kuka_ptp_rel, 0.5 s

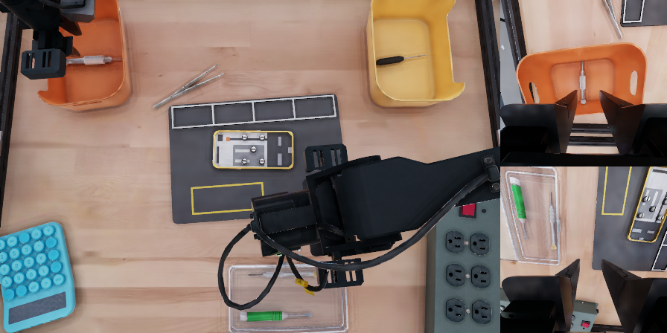R joints 11 110 86 -65 1 6, -68 -106 90, 1 2 -100, 100 8 1, 33. L joints 52 89 64 -61 4 50, 210 277 100, 0 -10 -100, -100 -3 1, 33. Camera -110 -5 699, 19 1 -98, 0 -100 -1

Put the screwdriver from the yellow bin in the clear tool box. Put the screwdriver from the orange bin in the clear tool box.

R: PTP_REL {A1 -23.94, A2 -13.85, A3 -11.39, A4 -3.26, A5 -0.22, A6 -27.18}
R: GRIP(34.0)
L: PTP_REL {A1 1.87, A2 0.45, A3 -1.51, A4 1.80, A5 0.09, A6 1.86}
L: GRIP(33.8)
